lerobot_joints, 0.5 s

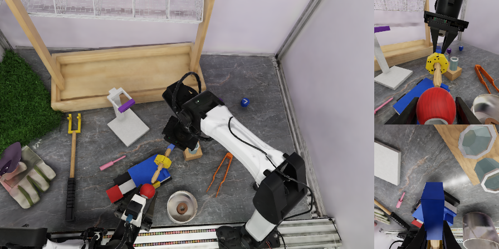R joints 36 105 90 -68 -14 62, 282 -62 135, -3 26 -96, -46 -86 -22, 18. L joints -94 90 14 70 -67 -6, 135 18 134, 89 -45 -9, -45 -89 -2, 43. Camera 5 -6 865, 42 -13 -90, -6 -99 11
{"right_j1.pos": 35.5, "right_j2.pos": 104.9, "right_j3.pos": 90.5, "right_j4.pos": -68.4, "right_j5.pos": -13.6, "right_j6.pos": 61.9, "right_grip.pos": 19, "left_j1.pos": -94.4, "left_j2.pos": 90.5, "left_j3.pos": 13.9, "left_j4.pos": 70.2, "left_j5.pos": -67.4, "left_j6.pos": -5.5, "left_grip.pos": 48}

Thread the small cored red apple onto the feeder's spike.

{"right_j1.pos": 35.5, "right_j2.pos": 104.9, "right_j3.pos": 90.5, "right_j4.pos": -68.4, "right_j5.pos": -13.6, "right_j6.pos": 61.9, "right_grip.pos": 0, "left_j1.pos": -90.6, "left_j2.pos": 92.3, "left_j3.pos": 14.8, "left_j4.pos": 73.7, "left_j5.pos": -62.3, "left_j6.pos": -3.2, "left_grip.pos": 41}
